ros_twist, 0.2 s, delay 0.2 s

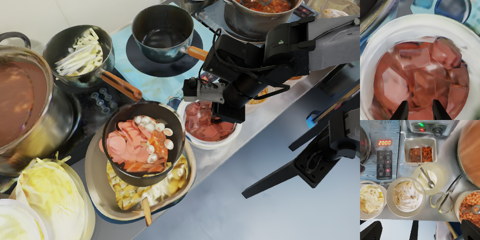R 267 -270 314, 46 2 -89, 2 -100 -1, 92. L 256 424 98, 23 22 -95, 67 -74 -1, 30. Camera 111 665 591, 34 -29 -89, -64 -76 0

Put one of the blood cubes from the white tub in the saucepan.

right_twist: {linear: {x: 0.000, y: 0.000, z: 0.000}, angular: {x: 0.00, y: 0.00, z: 0.00}}
right_gripper: {position: 0.092}
left_twist: {linear: {x: 0.001, y: 0.001, z: 0.002}, angular: {x: 0.00, y: 0.00, z: 0.00}}
left_gripper: {position: 0.029}
